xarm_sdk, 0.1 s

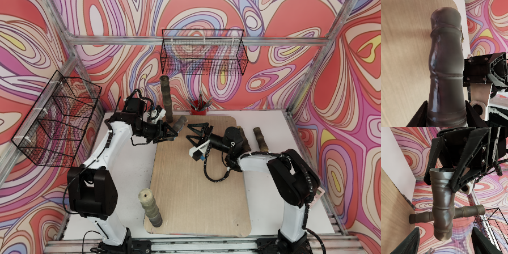R 401 51 232, 41 91 6, 9 -10 99, 65. L 377 125 237, 18 -78 -60, -19 -63 76, 42. Camera -112 61 894, 63 -2 -78, -2 -100 1
right.set_servo_cartesian([400.9, 50.5, 231.9, 86.7, -6.9, 155.9])
right.set_gripper_position(615)
left.set_servo_cartesian([376.9, 124.7, 237.5, 128.5, -15.0, 1.4])
left.set_gripper_position(391)

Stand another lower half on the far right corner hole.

right.set_servo_cartesian([416.0, 73.6, 231.9, 87.8, -8.0, 154.8])
right.set_gripper_position(623)
left.set_gripper_position(335)
